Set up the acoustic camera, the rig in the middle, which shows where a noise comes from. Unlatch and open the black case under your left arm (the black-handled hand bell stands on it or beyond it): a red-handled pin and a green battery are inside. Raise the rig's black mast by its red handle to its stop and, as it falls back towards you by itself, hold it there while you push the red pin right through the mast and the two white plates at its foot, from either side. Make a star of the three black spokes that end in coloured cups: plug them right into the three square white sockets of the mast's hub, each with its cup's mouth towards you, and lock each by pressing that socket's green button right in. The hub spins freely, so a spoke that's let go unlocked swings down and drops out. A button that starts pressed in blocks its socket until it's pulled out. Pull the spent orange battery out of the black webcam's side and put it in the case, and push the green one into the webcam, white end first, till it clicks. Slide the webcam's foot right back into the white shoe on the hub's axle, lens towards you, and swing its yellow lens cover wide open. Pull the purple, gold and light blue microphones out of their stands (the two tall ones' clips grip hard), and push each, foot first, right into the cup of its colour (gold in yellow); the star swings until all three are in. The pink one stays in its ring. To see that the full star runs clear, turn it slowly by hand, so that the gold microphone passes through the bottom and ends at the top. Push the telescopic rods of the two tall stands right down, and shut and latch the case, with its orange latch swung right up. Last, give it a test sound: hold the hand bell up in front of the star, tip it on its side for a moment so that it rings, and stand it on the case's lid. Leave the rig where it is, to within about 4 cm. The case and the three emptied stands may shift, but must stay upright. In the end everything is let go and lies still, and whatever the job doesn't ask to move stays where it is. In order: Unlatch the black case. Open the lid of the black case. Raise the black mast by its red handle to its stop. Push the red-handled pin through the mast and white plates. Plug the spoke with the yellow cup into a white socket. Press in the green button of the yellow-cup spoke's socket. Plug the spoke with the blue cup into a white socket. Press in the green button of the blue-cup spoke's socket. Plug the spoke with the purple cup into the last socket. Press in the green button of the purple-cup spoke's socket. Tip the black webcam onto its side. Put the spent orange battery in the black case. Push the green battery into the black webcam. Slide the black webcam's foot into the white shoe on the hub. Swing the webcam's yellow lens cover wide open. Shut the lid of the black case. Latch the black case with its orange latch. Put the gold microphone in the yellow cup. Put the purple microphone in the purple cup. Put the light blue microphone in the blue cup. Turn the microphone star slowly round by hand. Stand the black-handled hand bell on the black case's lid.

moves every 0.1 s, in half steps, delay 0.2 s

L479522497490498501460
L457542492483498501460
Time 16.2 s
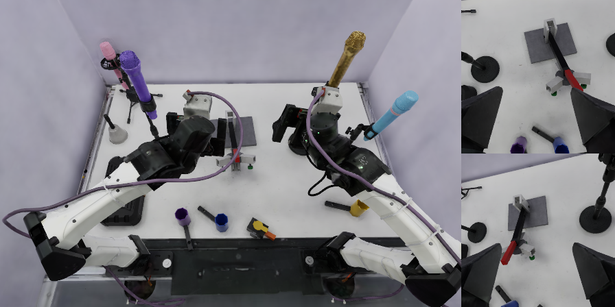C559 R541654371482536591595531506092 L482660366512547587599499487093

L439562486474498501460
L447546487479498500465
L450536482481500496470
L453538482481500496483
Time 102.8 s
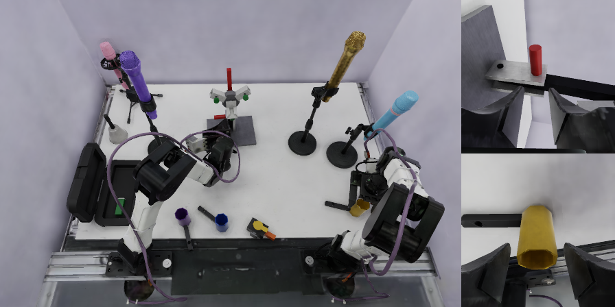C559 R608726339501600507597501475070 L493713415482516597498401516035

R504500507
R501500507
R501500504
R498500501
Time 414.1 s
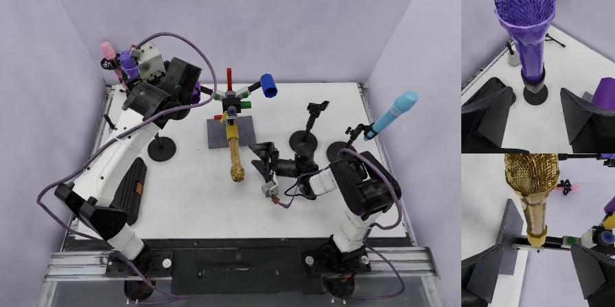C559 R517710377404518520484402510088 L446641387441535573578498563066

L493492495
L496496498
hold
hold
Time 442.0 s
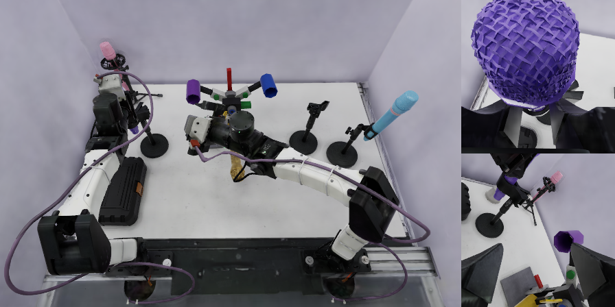C559 R469657376412506547533437570088 L416671400478532592597499523034

R424464522479516525500 L522476510510536502490
R424492522475514529500 L522474510510540502490
R436522523472514532500 L523474515510542502490
R453526524475514532500 L523474515510538502490
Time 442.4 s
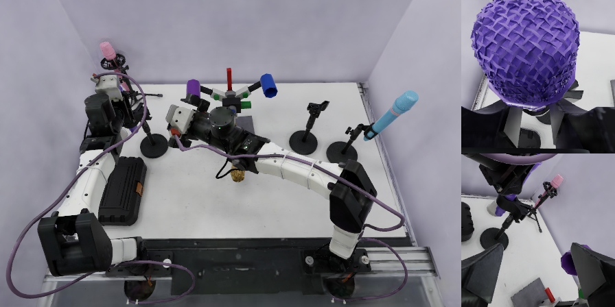C559 R458656378414505551541447574088 L416671400488532594599499513034

R459524529478514537500 L524474516510538502490
R461514528482512544500 L525474518508538501490
R461502525485512547500 L524474519508540501490
R461512525485512547500 L525474518508540501490
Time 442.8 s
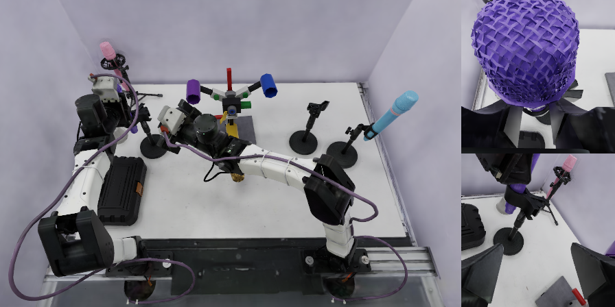C559 R452670382417508555549462578088 L415671401499532595600499501034

R459524526482512547500 L527474516508542501490
R461526525483510545500 L530474514508540501490
R460528524483510545500 L530474514508542501490
R461518522485510547500 L530476511508542501490
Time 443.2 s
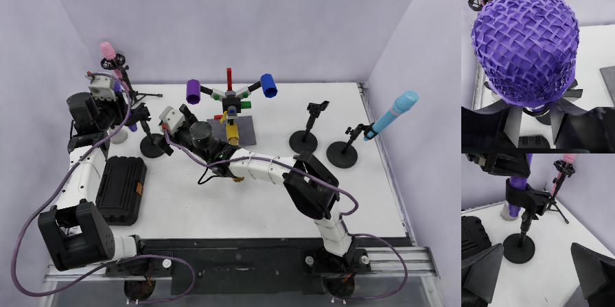C559 R446681387420503560558478579088 L415671403510531594599499489034

R463502521487510547500 L530476511507540499490
R467480517494508542500 L531476508507534499490
R477456509500506534500 L531476508506538500490
R485440504505504527500 L532476507506544500490
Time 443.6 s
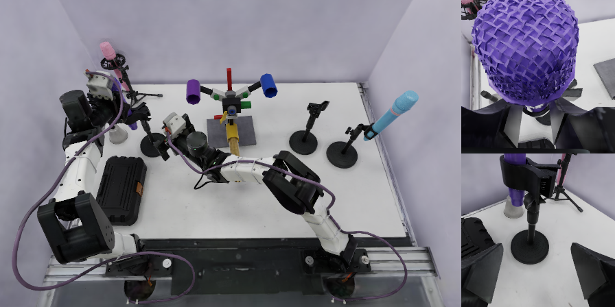C559 R442694390423501563563493577088 L415671404521531593598499478034

R488432502507502523500 L531476508506550500490
R489436499507502520500 L532476507506554500490
R489442499507502518500 L535476504507556499490
R490444501509502516500 L538476502506556498490
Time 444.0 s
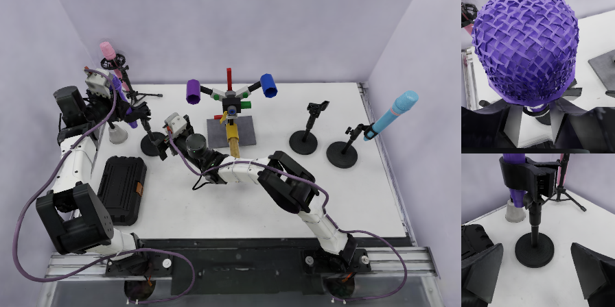C559 R442693391423498564564498577088 L415671406534531589594499465034

R492450499507502515500 L540476498506556498490
R496468498505500509500 L540476498506556498490
R500486500 L540476495506558498490
L542476494506558495490
